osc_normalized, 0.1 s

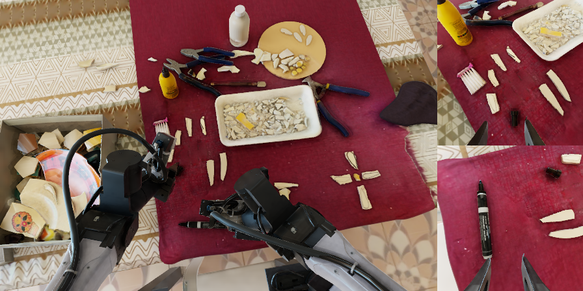R 197 -50 68, 22 47 -86, 95 -31 7, 33. L 334 75 98, 57 -40 -71, -60 -80 -3, 38. Camera 153 -22 743, 30 -4 -95, -17 -98 -1

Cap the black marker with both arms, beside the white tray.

[0.001, 0.046, -0.053, 0.017, -0.011, 0.031, 0.28, 0.003, -0.006, -0.064, 0.000, -0.004, -0.002, 0.36]
